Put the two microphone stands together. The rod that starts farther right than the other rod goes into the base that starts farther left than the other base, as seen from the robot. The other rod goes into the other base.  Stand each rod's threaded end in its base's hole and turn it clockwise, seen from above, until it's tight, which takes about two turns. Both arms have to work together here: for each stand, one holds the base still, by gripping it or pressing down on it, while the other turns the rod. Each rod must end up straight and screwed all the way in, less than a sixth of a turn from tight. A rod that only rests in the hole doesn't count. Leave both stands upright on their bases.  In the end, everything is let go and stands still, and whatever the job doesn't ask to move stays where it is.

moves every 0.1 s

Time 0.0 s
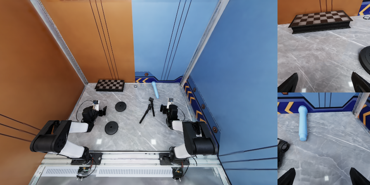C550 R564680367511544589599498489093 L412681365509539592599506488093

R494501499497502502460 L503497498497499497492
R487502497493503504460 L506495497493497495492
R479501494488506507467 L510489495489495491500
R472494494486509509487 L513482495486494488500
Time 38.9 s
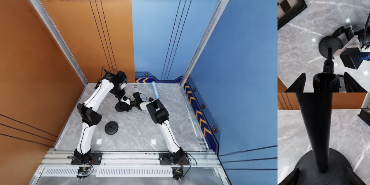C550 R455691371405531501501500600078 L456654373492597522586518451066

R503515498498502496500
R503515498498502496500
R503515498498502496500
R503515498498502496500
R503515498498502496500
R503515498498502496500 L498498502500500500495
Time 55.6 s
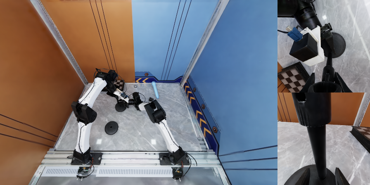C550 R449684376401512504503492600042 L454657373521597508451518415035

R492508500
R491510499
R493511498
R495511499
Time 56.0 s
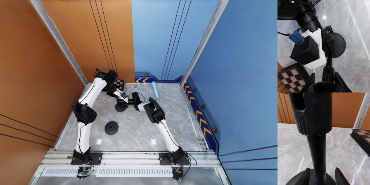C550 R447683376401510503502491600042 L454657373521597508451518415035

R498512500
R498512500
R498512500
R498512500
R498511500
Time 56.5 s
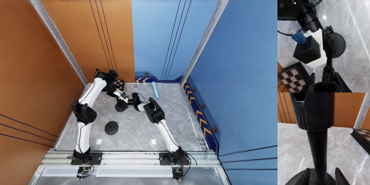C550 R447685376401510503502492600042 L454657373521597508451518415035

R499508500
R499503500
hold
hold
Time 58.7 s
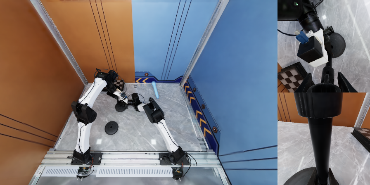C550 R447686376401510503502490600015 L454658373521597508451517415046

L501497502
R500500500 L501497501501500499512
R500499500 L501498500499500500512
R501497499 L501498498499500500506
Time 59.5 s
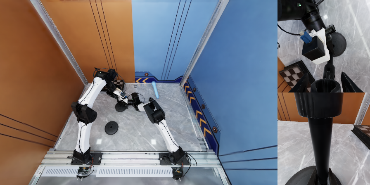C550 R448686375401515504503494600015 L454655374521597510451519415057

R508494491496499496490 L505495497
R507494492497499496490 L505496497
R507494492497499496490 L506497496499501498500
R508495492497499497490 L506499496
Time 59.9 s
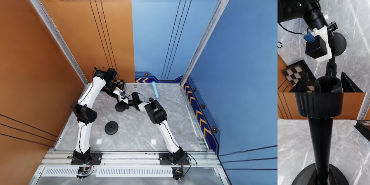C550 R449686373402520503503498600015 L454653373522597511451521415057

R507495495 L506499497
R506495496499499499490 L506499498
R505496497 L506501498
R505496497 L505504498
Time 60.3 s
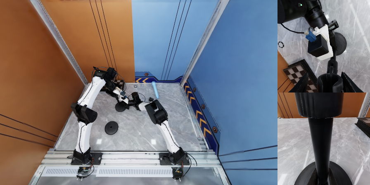C550 R450686372403523502502500600015 L455651373522597512451521416057

R504496498 L505505498
R504496499 L505505498
R504496499 L505504498
R504496499 L504502499
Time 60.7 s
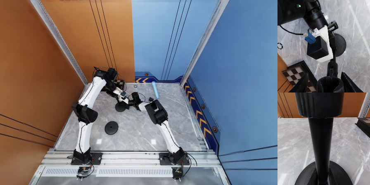C550 R450686371403523502502500600015 L455652373523597510450520416057

R504496499 L502502499
R503496499
R502496500
R501496500
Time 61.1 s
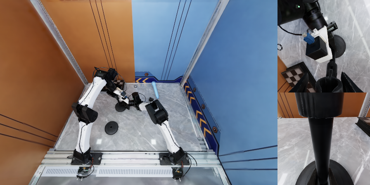C550 R451686371403523502502500600015 L456653372523597509451520415057

R500496500
R499495500
R498495500
R498495500
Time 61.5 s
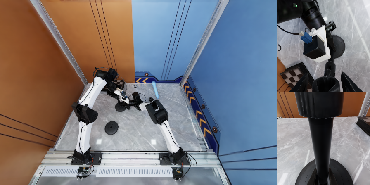C550 R452686371403523502502501600015 L456653372523597508451519415057

R498495500 L499498500
R498495500 L499498501
R498495500 L499498501
R498495501 L500498501
R498496501 L500497500
R499496501 L500498501
R499497502 L500498501
R500498502 L500498501
R500498501 L500498501
R500499501 L500498501
R500500501
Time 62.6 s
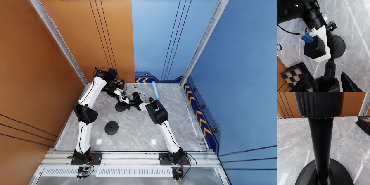C550 R452686371403523502502501600015 L456653372523597509451520415057

R501501501
hold
R501502501
R501504501
R501504501
R501505501
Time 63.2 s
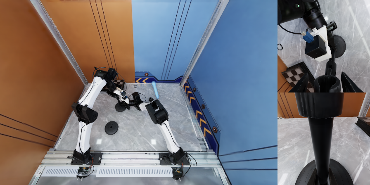C550 R452686371403523502502501600015 L456652372524597509451520415057

R501506501
R501506501
R501507500
R501507500
R501507500
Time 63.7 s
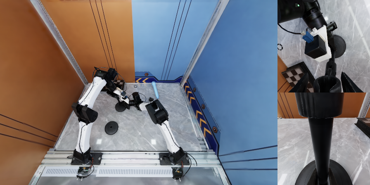C550 R452685371403522502502500600015 L456652372524597509451520415057

R501508500
R501509500
R501509500
R501509500
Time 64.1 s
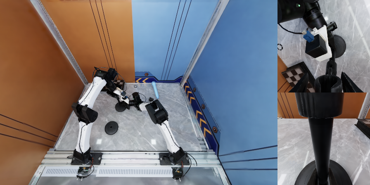C550 R452686371402521502502499600015 L456652372524597509451520415057

R501507500
R501505500
R501505500
R501505500
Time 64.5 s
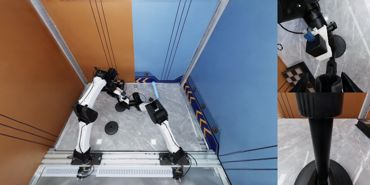C550 R452686371402521502501499600015 L456653372524597509451520415057

R501505500
R501504500
R501504500
R501504500
R501504500
R501504500
R501504500
R500502500
R500499500
R500496501
R500494501
R500493501
R500492501
R500491501
R499491501
R499491501
R499491501
R499491501
R499491501
R499492501
R499492501
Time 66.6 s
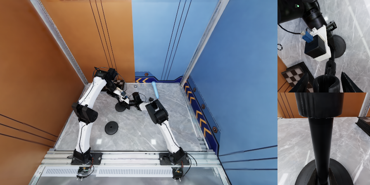C550 R452686371403523502502501600015 L456653372524597509451520415057

R499492501
R498491500
R498491500
R498491500
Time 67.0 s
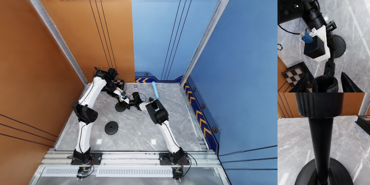C550 R452686372403524502503502600015 L456653372524597509451520415057

R498491500503499501490
R498493500503499501490
R498495500503499502490
R498496501503499502490
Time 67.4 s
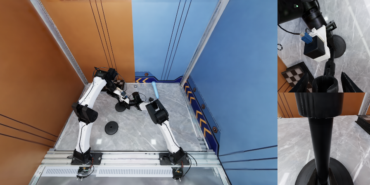C550 R452686372403524502503503600015 L456653372524597509451520415057

R498498501503499502490
R499499501503499502490
R499500501503499502490
R499502501503499502490
R499504500503499502490
R499503500503499502490
R499503500503499502490
R499503500503499502490
R498503500503499502490
R498503500503499502490
R499504500503499502490
R500505500
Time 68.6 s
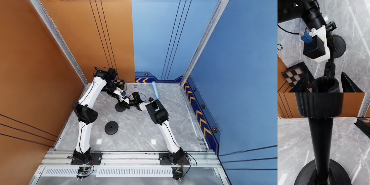C550 R452685372403523503503500600015 L456653372524597509451520415057

R500506499
R500505498
R500504498
R500504499
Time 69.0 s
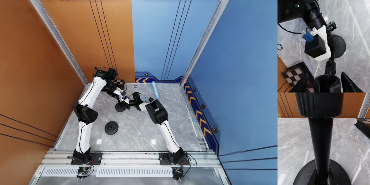C550 R452686372402521502502498600015 L456653372524597509451520415057

R500504499
R501504499
R501504499
R501504499 L500500500500500500506
R501504498 L500500500500501500506
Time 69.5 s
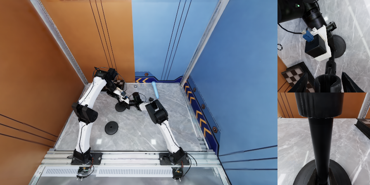C550 R452686372402521502502498600015 L456653372524597509451520415061

R502505498
R502505498
R502505498
R502505497
R503505497
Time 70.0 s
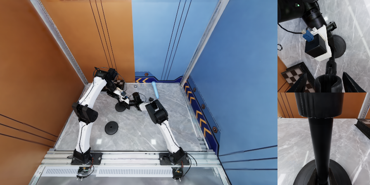C550 R452686372402521502502498600015 L456653373523597509450520415062

R503505497
R503505498497501498490
R502503498
R501501499
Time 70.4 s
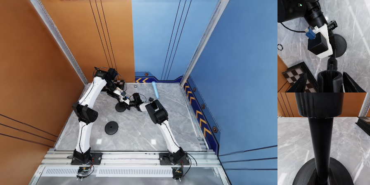C550 R452688371402522502502499600015 L456653373524597509450520416062

R501501500
R500501500
R500502501
R499503501
R499503502
R499503502
R499503502
R499503502
R499503502
R499503502
R499503502
R500503502
R500503502
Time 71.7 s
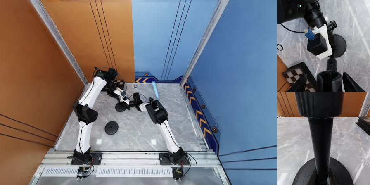C550 R452688371402522502501499600015 L456653373524597509450520416062

R500503502
R500503502
R501503501
R501502501
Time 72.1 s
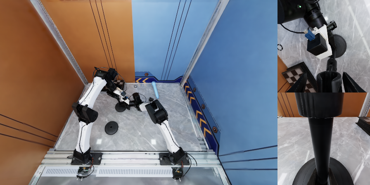C550 R452688371402522501501499600015 L456653373524597509450520416062

R501502500
R500502500
R500502500
R500502500
R501502501
R501502501
R501502500
R500502500500500500527
R500502500500500500527
R500501500500500500522
R499495498
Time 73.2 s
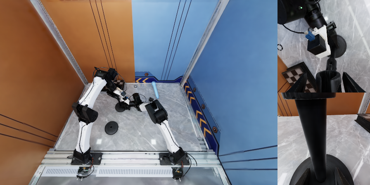C550 R452689372403523503503501600041 L456653373524597509450520416062

R500495498
R500496498
R502498499502498499537
R504500499503498496537
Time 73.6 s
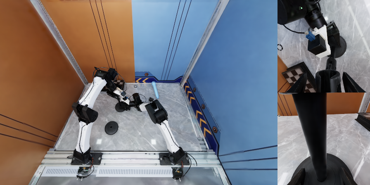C550 R453690372403525503503502600068 L456653373524597509450520416062

R505501500504498495519
R505499501504498494500
R506500501502500494500
R506502500501500495500
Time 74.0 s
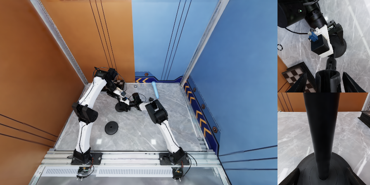C550 R453691371404528500500499600078 L456653373524597509450520416062

R506503501500501496500
R506505501499502496500
R507507501498502496500
R507510500497502495500
R508512500496502495500
R508515499496503494500
R508514499496503494500
R508514500496503494500
R508514500496503494500
R508514500496503494500
R508514500496503494500
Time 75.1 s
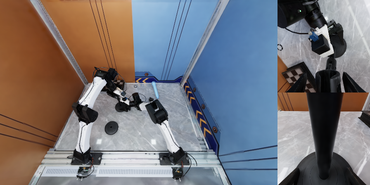C550 R453691371404528500500499600078 L456653373524597509450520416062

R508514500496503494500
R508514500496503495500
R507514500496502495500
R506513499496502496500
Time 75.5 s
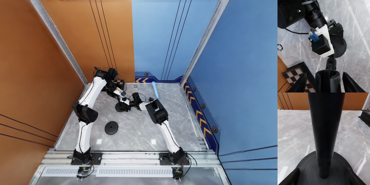C550 R453691371405530501500498600078 L456653373524597509450520416062

R506513500496502496500
R506513500496502497500
R506513500496502497500
R506513500495502497500
R506513500496502497500
R506513500496502497500
R506513500495502497500
R506513500496502497500
R506513500496502497500 L499500500503494506528
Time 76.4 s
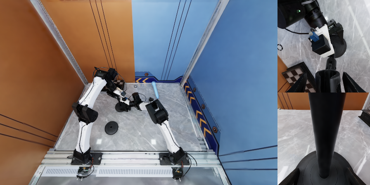C550 R453691371405530501500498600078 L456653373523597509450520416069

R506513500495502497500 L497500501506489511527
R506513500495502497500 L495500501508485516515
R506513500496502497500 L493492503512482519500
R506513500496502497500 L489483506515480519500
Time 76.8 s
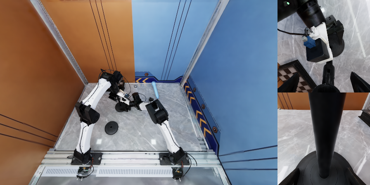C550 R453691371405530501500498600078 L457658371508599511456514411090

R506513500495502497500 L485481506516479520500
R506513500495502497500 L485481506514460510500
R506513500496502497500 L486481506512442499500
R506513500496502497500 L488484505511428490500
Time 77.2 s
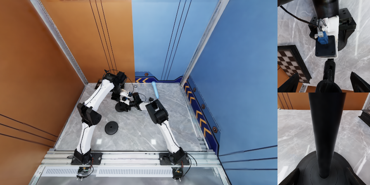C550 R453691371405530501500498600078 L457656373494598521488520403090

R506513500496502497500 L490487503511421486500
R506513500495502497500 L491492502509418484500
R506513500495502497500 L492493502509417483500
R506513500496502497500 L492493502510416482500
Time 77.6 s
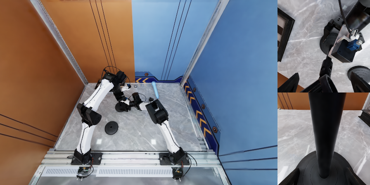C550 R453691371405530501500498600078 L457654373494598521560520423090

R506513500496502497500 L493494503510415482500
R506513500495502497500 L493495503510415482500
R506513500495502497500 L493493503510414482500
R506513500495502497500 L493494503510415482500
